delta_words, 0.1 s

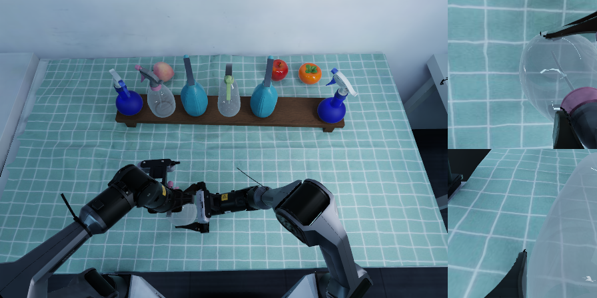R -141 808 182, -96 28 -8, -10 -4 99, 82. L -147 711 176, 10 99 8, 99 -10 1, 32. Camera 857, -2 90 43, 100 2 0

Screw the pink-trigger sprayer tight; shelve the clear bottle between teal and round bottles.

R left 1 up 1 near 2 tipaway 0 close 41 L down 9 tipaway 3 cw 30 tipleft 3 close 32
